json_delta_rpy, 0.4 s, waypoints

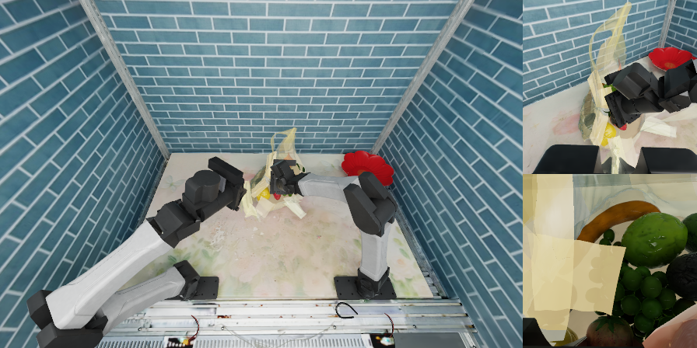R 394 -21 40, 66 14 -73, 8 -99 -12, 44. L 230 116 268, 76 -55 -36, -59 -81 -1, 6. Camera -125 66 787, 64 -1 -77, 0 -100 1

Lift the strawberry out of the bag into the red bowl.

{"right": {"position": {"x": -13.4, "y": -5.6, "z": 39.8}, "rotation": {"roll": -0.1, "pitch": 0.2, "yaw": -0.1}, "grip": 0.32}, "left": {"position": {"x": 0.2, "y": -0.1, "z": 0.3}, "grip": 0.00}}
